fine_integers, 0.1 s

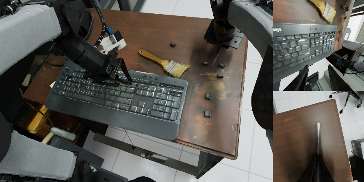R 535 -33 14, 37 -8 -92, -21 -98 0, 10. L 261 203 111, 6 -52 -86, 4 -85 52, 50. Camera 49 -1 547, 39 31 -87, 35 -92 -17
53527,-3283,1427,30218,-3200,6029,979,26083,20255,11085,25965,723,587,4962

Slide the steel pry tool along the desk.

53202,-3446,1037,30270,-3200,5747,0,26082,20255,11085,25965,723,586,4950
